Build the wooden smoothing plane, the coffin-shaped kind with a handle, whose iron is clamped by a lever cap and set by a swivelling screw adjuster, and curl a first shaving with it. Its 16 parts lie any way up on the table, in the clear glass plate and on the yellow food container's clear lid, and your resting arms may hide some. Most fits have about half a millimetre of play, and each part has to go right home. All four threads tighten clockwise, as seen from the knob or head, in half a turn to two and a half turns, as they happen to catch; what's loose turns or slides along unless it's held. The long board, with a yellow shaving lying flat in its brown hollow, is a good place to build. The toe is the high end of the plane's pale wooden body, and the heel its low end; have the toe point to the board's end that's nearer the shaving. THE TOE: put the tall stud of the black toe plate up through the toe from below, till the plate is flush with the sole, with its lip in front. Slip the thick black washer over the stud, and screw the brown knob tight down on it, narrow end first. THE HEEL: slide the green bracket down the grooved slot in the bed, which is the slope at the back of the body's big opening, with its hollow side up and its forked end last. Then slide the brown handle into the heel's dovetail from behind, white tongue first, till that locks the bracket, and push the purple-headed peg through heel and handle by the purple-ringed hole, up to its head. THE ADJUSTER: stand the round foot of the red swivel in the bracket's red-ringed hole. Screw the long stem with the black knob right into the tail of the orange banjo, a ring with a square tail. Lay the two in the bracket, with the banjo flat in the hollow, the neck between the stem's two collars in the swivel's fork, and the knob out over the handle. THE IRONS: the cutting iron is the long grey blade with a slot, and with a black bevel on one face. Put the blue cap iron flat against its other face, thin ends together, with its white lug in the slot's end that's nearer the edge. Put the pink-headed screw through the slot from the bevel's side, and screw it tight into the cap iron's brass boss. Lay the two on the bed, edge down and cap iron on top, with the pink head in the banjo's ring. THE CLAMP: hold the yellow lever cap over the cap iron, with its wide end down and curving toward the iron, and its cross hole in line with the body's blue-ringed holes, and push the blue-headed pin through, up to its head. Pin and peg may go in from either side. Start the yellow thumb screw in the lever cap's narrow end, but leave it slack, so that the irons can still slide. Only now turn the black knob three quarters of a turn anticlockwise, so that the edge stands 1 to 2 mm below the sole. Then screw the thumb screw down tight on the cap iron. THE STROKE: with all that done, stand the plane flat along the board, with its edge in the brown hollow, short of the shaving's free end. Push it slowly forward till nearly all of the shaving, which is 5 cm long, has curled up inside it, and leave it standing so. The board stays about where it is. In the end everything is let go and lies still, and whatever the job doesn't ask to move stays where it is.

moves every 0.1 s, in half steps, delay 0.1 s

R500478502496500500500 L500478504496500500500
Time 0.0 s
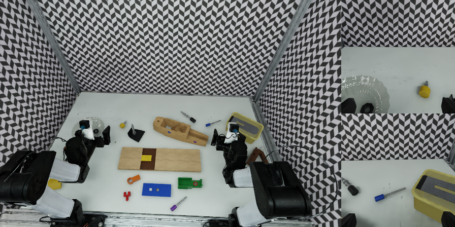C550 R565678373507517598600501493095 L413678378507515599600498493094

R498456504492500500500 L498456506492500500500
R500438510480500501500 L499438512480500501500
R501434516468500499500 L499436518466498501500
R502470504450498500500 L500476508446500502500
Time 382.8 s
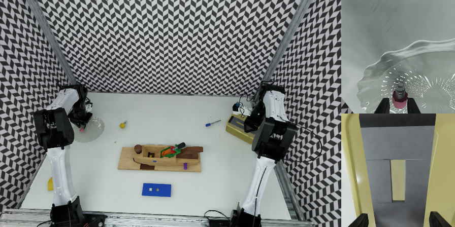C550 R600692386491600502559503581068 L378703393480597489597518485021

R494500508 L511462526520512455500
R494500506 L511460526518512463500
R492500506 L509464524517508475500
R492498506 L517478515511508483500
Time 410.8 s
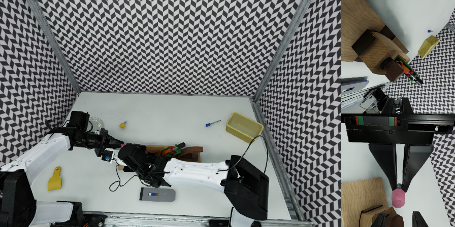C550 R454666343448549570529433569031 L448673350580556520531432567010

R498496502 L500496510
L500498504
R502508498
R504510498
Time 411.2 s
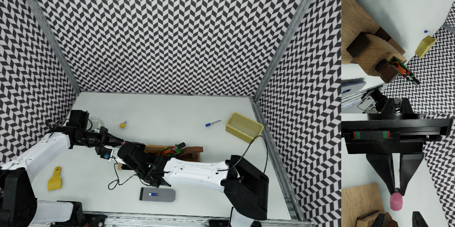C550 R453664344447547571531433568031 L448673352581555521529431566010

R504510498
R504510498
R504508496
R502508496
R502508496
R502506498
R502506498
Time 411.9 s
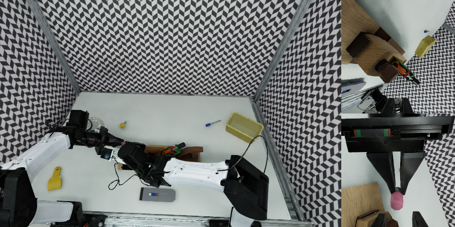C550 R453665344447547571531433568031 L448673352581555521529431566010

R500504498
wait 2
R494506506
R489510515498500500500
R489510515
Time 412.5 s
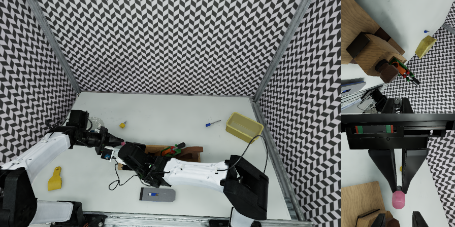C550 R454667344448549570530433568031 L448673352581555521529431566010

R485502517
R481486517
R477480519502500508500
R477478517502500508500
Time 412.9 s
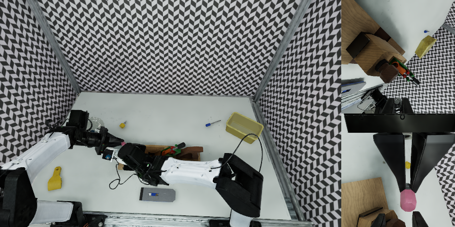C550 R453671346450551570528434569031 L447673352581555521529431566010

R477478517504500508500
R477480517504498508500 L504500498
R477480515504498508500 L504498498
R479476513502498508500
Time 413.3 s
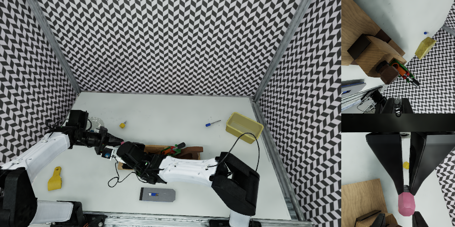C550 R452672348451551570529433569031 L447673352580555522529431567010

R480474509502498508500 L502498498
R482472507502498510500 L502498498
R482474505502498508500
R482474505502498508500
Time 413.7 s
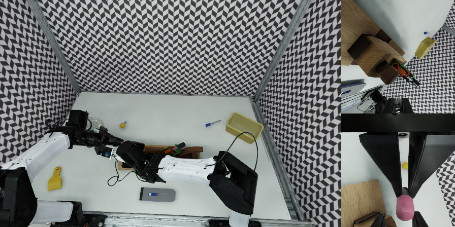C550 R452672349451551571529433568031 L447673352580555522529431567010

R484476503502498508500
R492486500
hold
hold
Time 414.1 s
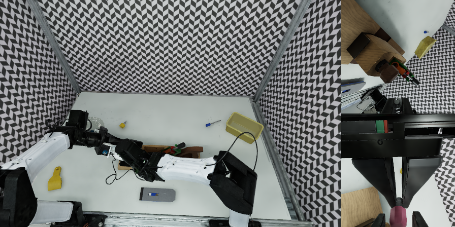C550 R450669349448549570531434568031 L447673352581555521529431567010

hold
R500500500
R500500502
R500500502500500500469
R500500500500500500469
R500500500500500500484
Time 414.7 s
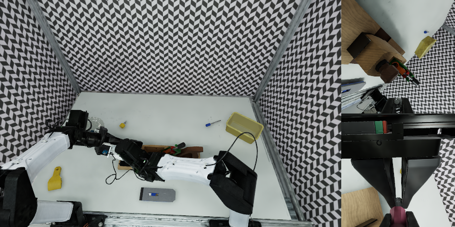C550 R450669349448549570531434568016 L447673352581555521529431567010

R500502502500500500484
R500500500500500500484
R500500502
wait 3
L500500500500500500516
L500500500500500500516
L500500500500500500513
hold
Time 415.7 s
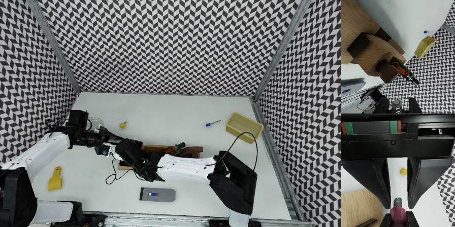C550 R450669349448549570531434568016 L447673352581555521529431567024

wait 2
L488492497
L476484493
L466478490
L461476486
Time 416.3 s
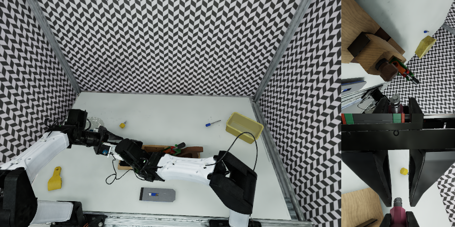C550 R450669349448549570531434568016 L445671352580555522529431566024

L475488479504508502500
L489500474508514504500
R502494490 L499514470518524507500
R505490480 L501520468527530511500
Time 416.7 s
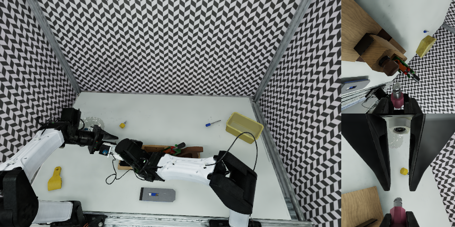C550 R450669349448549570531434568016 L442669350580556521534429561024

R514492463502492490490 L499528466533534513500
R528496455501488480490 L498534462535536514500
R532506445501478466490 L496538460535538516500
R536518444500474458490 L496538460535538518500
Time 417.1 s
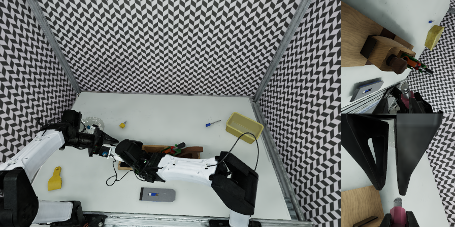C550 R451669346448551569524432569016 L442672347580557517547422542024

R536534446500470450490 L496536460537538518500
R536544448498466448490 L496538458537540518500
R536544446498464446490 L496538458537542516500
R536538446496462448490 L496538458537542516500
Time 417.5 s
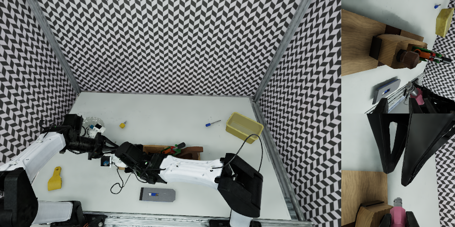C550 R454674342452562562499429570016 L442676344579560513558420517024

R538532446496462450490 L496538456535542516500
R536526446496460452490 L496538456535544516500
R536522446496458454490 L494536456535544516500
R538520446494458454490 L494536454535544514500
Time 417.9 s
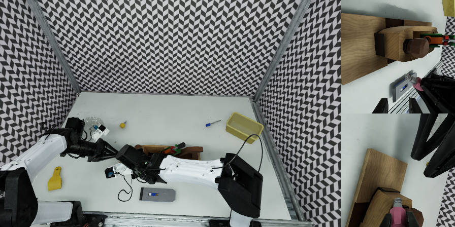C550 R458681337458573553471434569016 L442680340577563509564424490024

R540520444494456454490 L494536452535544512500
R542520444492456456490 L494534452535546512500
R545522442490454456490 L496532452535546512500
R549524440488454454490 L496532452534546510500
